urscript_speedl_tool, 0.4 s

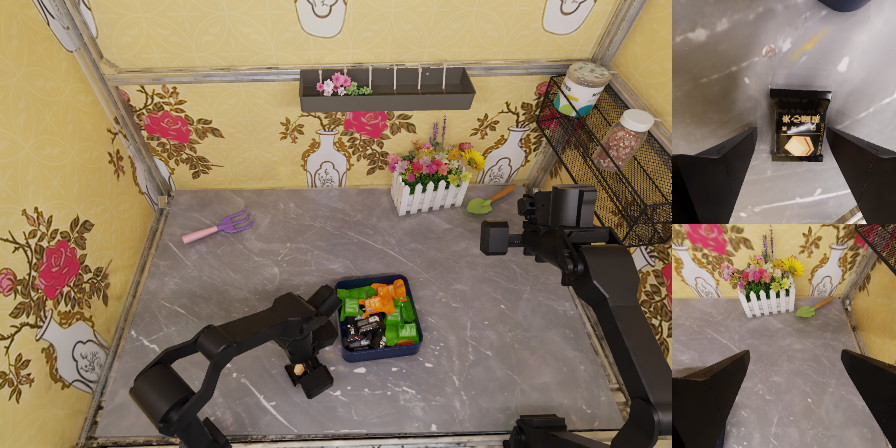R 346 608 477, -1 64 77, 100 0 2, 85. L -91 881 310, -3 100 -1, 53 0 -85, 64. Camera 898, -1 78 63, 100 1 0

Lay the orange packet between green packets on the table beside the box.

speedl(in_tool([0.000, 0.000, 0.000, 0.00, 0.00, 0.00]), a=5) # right
rq_move(2) # right
speedl(in_tool([0.017, -0.004, -0.137, 0.00, 0.00, 0.08]), a=5) # left
rq_move(121) # left
